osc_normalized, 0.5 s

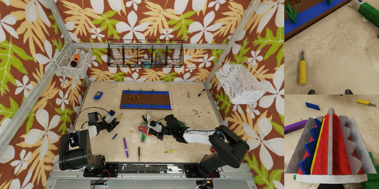R 219 8 70, 16 85 -51, 98 -19 -1, 13. L 302 246 54, 54 -65 -54, -73 -68 7, 34. Camera -109 64 874, 63 0 -78, 0 -100 1

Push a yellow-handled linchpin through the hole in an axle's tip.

[0.000, 0.000, 0.001, 0.000, 0.000, 0.000, 1.00, 0.037, 0.066, -0.037, -0.024, -0.051, 0.122, 0.24]
